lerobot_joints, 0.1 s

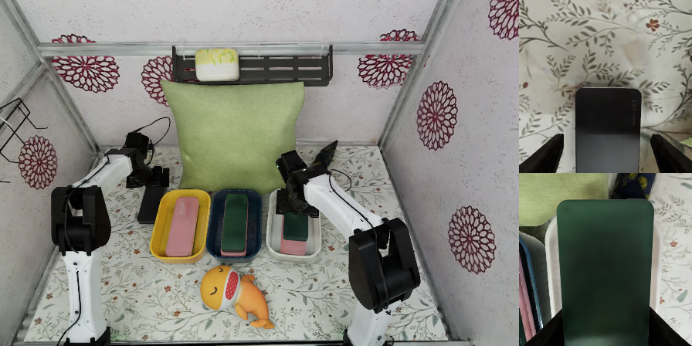R joints 21 102 81 -54 8 27, 375 -186 126, 31 -4 -95, -12 -99 1, 70. L joints -1 136 114 -45 -1 -2, 548 290 39, 36 -1 -93, 0 -100 1, 86. Camera -108 -69 878, 64 -1 -77, -2 -100 0
{"right_j1.pos": 20.9, "right_j2.pos": 101.9, "right_j3.pos": 81.5, "right_j4.pos": -53.9, "right_j5.pos": 7.7, "right_j6.pos": 26.5, "right_grip.pos": 81, "left_j1.pos": -0.7, "left_j2.pos": 136.0, "left_j3.pos": 113.7, "left_j4.pos": -44.7, "left_j5.pos": -1.0, "left_j6.pos": -2.4, "left_grip.pos": 100}

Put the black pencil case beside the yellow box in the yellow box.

{"right_j1.pos": 20.9, "right_j2.pos": 101.9, "right_j3.pos": 81.5, "right_j4.pos": -53.9, "right_j5.pos": 7.7, "right_j6.pos": 26.5, "right_grip.pos": 33, "left_j1.pos": -0.7, "left_j2.pos": 137.5, "left_j3.pos": 112.2, "left_j4.pos": -43.6, "left_j5.pos": -1.0, "left_j6.pos": -2.4, "left_grip.pos": 100}
